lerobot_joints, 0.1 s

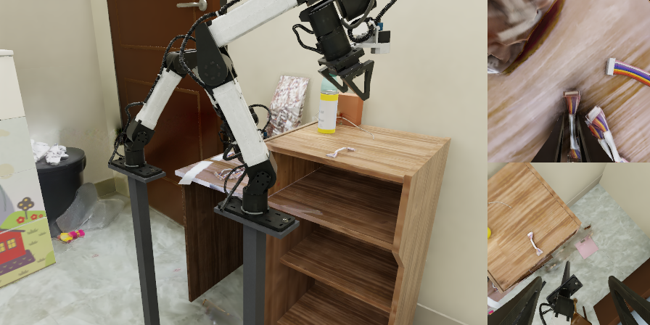R joints -57 66 93 -90 -8 -15, 135 -416 394, 37 -31 -88, -64 -77 0, 94. L joints -19 124 65 -9 9 20, 403 82 16, 30 -27 -92, -66 -75 1, 20. Camera -644 -741 523, 73 59 -35, 63 -77 0
{"right_j1.pos": -57.4, "right_j2.pos": 65.7, "right_j3.pos": 93.2, "right_j4.pos": -89.7, "right_j5.pos": -8.2, "right_j6.pos": -15.4, "right_grip.pos": 100, "left_j1.pos": -19.1, "left_j2.pos": 124.1, "left_j3.pos": 65.3, "left_j4.pos": -9.2, "left_j5.pos": 8.9, "left_j6.pos": 20.0, "left_grip.pos": 21}

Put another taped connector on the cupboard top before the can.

{"right_j1.pos": -57.4, "right_j2.pos": 65.7, "right_j3.pos": 93.2, "right_j4.pos": -89.7, "right_j5.pos": -8.2, "right_j6.pos": -15.4, "right_grip.pos": 100, "left_j1.pos": -19.1, "left_j2.pos": 124.1, "left_j3.pos": 65.3, "left_j4.pos": -9.2, "left_j5.pos": 8.9, "left_j6.pos": 20.0, "left_grip.pos": 15}
